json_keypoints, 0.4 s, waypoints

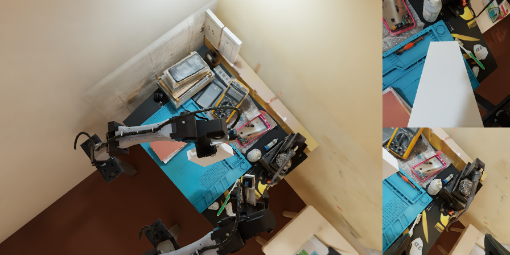R 377 -251 300, 67 29 -68, 63 -70 33, 79. L 361 -57 246, 14 -41 -90, -47 -83 30, 28. Camera 205 -138 1392, 13 16 -98, 78 -62 0
{"right": {"points": [296.1, -286.3, 381.2, 345.6, -216.7, 283.5, 408.2, -286.0, 315.9]}, "left": {"points": [344.2, -8.5, 354.4, 349.8, -77.3, 253.3, 372.2, -37.4, 238.8]}}

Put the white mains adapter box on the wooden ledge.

{"right": {"points": [322.3, -250.9, 371.5, 365.3, -178.3, 273.0, 438.8, -220.6, 323.3]}, "left": {"points": [406.3, 12.6, 347.8, 430.1, -81.6, 275.1, 418.2, -58.4, 250.1]}}
